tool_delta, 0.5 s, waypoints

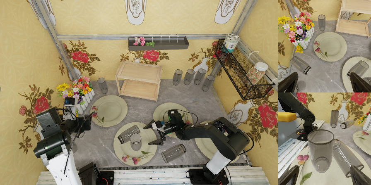R 41 768 317, -95 18 -26, -26 -1 96, 90. L -280 565 325, 2 61 79, 100 -1 -2, 91. Camera 887, -1 77 64, 100 1 0

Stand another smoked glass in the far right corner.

R496491578502500502501 L500500500500500500500
